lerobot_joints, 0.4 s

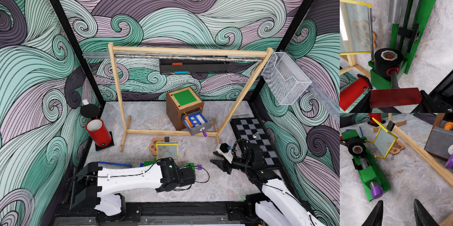R joints 8 44 19 -12 -44 -28, 213 -151 149, 46 78 -43, 86 -51 0, 40. L joints -76 83 63 -75 -29 -1, 132 113 140, 45 20 -87, -86 -18 -48, 63. Camera -128 68 888, 65 0 -76, -1 -100 0
{"right_j1.pos": 8.1, "right_j2.pos": 44.3, "right_j3.pos": 19.3, "right_j4.pos": -11.9, "right_j5.pos": -44.4, "right_j6.pos": -27.8, "right_grip.pos": 43, "left_j1.pos": -75.5, "left_j2.pos": 83.4, "left_j3.pos": 62.7, "left_j4.pos": -74.7, "left_j5.pos": -28.9, "left_j6.pos": -0.7, "left_grip.pos": 68}

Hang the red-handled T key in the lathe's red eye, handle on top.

{"right_j1.pos": 8.1, "right_j2.pos": 44.3, "right_j3.pos": 19.3, "right_j4.pos": -11.9, "right_j5.pos": -44.4, "right_j6.pos": -27.8, "right_grip.pos": 43, "left_j1.pos": -78.2, "left_j2.pos": 82.6, "left_j3.pos": 67.8, "left_j4.pos": -81.3, "left_j5.pos": -28.2, "left_j6.pos": -5.0, "left_grip.pos": 23}
